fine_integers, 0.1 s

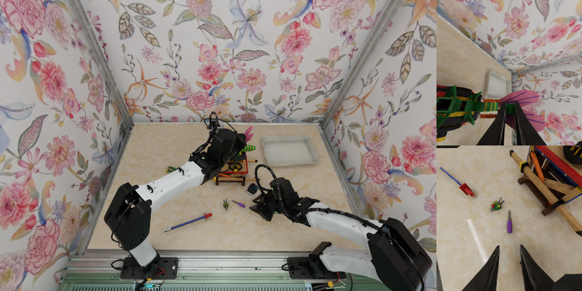R 218 -91 63, 34 59 -73, 87 -49 0, 30. L 397 -34 284, 81 -51 -30, -1 -52 86, 13. Camera -137 60 876, 64 -1 -77, 0 -100 1
21792,-9114,6332,-22669,-13161,-8907,3017,39733,-3411,28368,19249,5439,9859,1345

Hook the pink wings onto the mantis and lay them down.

21801,-9107,6349,-22668,-13160,-8910,3014,39958,-3237,27924,19307,5354,9863,33
